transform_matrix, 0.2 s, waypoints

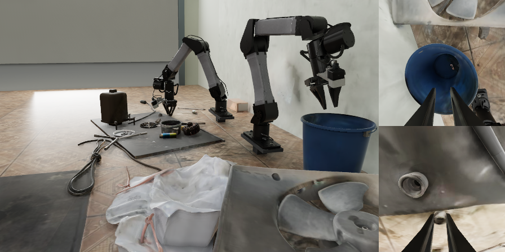R 256 -460 4, 1 0 -100, 20 -98 1, 23. L -93 500 235, -13 33 -94, 94 -26 -22, 29. Camera 506 1255 410, -20 -94 -27, -98 21 0
right matrix: 0.979 0.205 0.007 0.256 0.205 -0.979 -0.004 -0.460 0.006 0.005 -1.000 0.004; gripper: 0.023
left matrix: 0.320 0.938 -0.132 -0.093 0.907 -0.263 0.328 0.500 0.273 -0.225 -0.935 0.235; gripper: 0.029

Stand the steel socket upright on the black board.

right matrix: 0.979 0.205 -0.001 0.257 0.205 -0.979 0.003 -0.460 -0.001 -0.003 -1.000 0.014; gripper: 0.000
left matrix: 0.319 0.938 -0.132 -0.093 0.908 -0.263 0.328 0.499 0.273 -0.224 -0.936 0.235; gripper: 0.030
